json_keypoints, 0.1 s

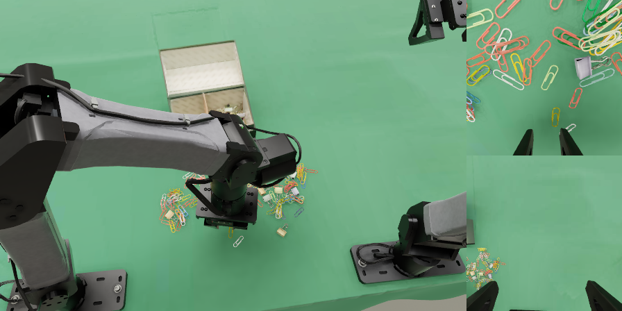R 273 -352 297, 45 3 -90, 1 -100 -2, 92. L 95 21 33, -2 5 -100, -19 -98 -5, 29. Camera -151 33 622, 56 -6 -82, -10 -99 0
{"right": {"points": [219.7, -355.4, 404.5, 272.3, -296.3, 298.3, 273.8, -408.3, 295.8]}, "left": {"points": [97.6, 14.8, 153.1, 90.8, -3.0, 32.0, 100.1, 45.3, 34.5]}}

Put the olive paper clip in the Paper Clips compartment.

{"right": {"points": [219.6, -355.4, 404.6, 272.3, -296.3, 298.4, 273.8, -408.3, 295.9]}, "left": {"points": [99.2, 11.2, 138.9, 94.3, -13.2, 19.1, 103.9, 34.3, 18.8]}}
